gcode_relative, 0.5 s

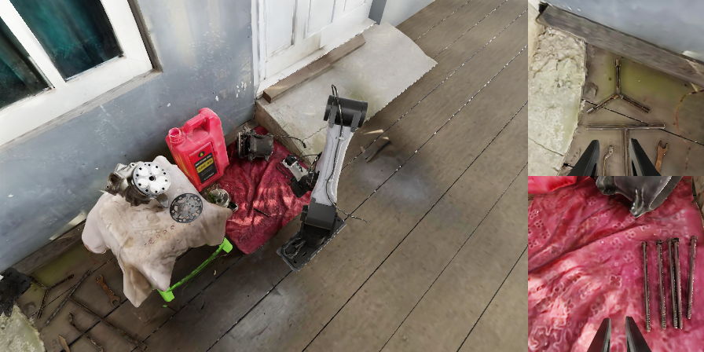R 229 -453 66, 68 7 -73, 5 -100 -5, 15. L 449 408 181, 45 17 -88, 34 -94 -1, 29. Camera -120 -17 1014, 39 -34 -85, -66 -75 -1

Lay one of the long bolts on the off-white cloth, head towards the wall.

T1 G91 G1 X1.3 Y-10.5 Z-25.7 A-0.1 B-0.8 C-0.6 S14.7
T2 G91 G1 X0.0 Y0.0 Z0.0 A0.0 B0.0 C0.0 S30.0
